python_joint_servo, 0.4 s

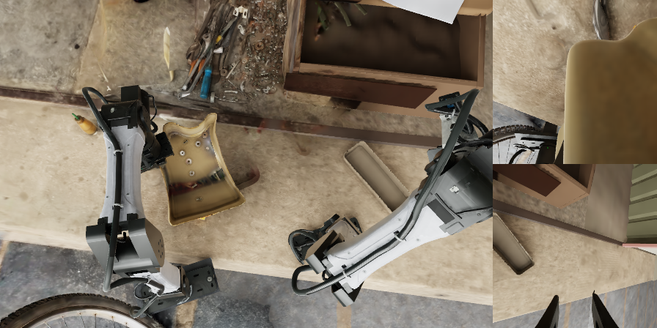R joints -69 65 108 -88 1 -62, 72 -424 397, 24 -67 -70, -22 -74 63, 30. L joints -10 105 97 -87 2 -17, 312 161 156, -10 -1 -100, 13 -99 0, 4. Camera 16 20 972, 27 -9 -96, -31 -95 0
right.servo_j([-1.209, 1.139, 1.889, -1.541, 0.024, -1.086])
right.gripper.move(0.030)
left.servo_j([-0.167, 1.838, 1.686, -1.517, 0.038, -0.289])
left.gripper.move(0.004)

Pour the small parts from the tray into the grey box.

left.servo_j([-0.560, 1.908, 1.905, -1.380, 0.045, -0.303])
left.gripper.move(0.000)
